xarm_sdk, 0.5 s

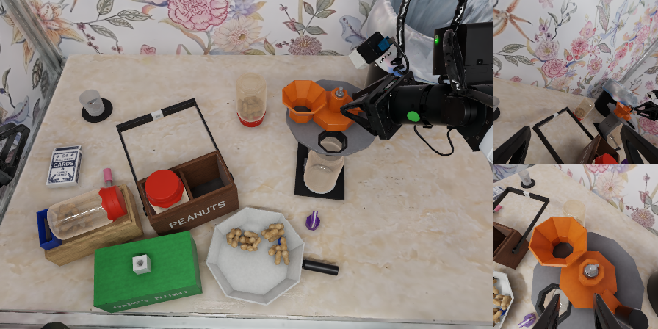R 405 -167 237, 52 59 -62, 74 -67 -2, 35. L 323 392 261, 86 -51 7, -46 -70 55, 92. Camera 3 -1 710, 51 3 -86, 3 -100 -2
right.set_servo_cartesian([404.6, -166.5, 236.6, -178.5, -51.7, 46.3])
right.set_gripper_position(314)
left.set_servo_cartesian([322.9, 391.7, 260.7, 82.7, -56.5, 65.6])
left.set_gripper_position(820)

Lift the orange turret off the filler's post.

right.set_servo_cartesian([413.2, -174.0, 240.3, -180.0, -52.0, 44.8])
right.set_gripper_position(311)
left.set_servo_cartesian([323.0, 391.6, 260.6, 82.7, -56.4, 65.5])
left.set_gripper_position(818)
